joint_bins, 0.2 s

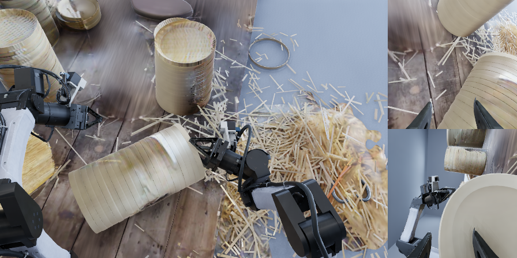R joints 30 125 58 76 -44 93, 387 49 166, 26 96 12, 9 10 -99, 49. L joints 19 100 92 -62 38 18, 401 340 209, 46 -48 -74, -22 -87 43, 50. Camera -26 -19 954, 51 8 -86, 16 -99 0

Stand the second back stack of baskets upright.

128 128 128 128 128 128 139 128 128 128 128 128 128 139
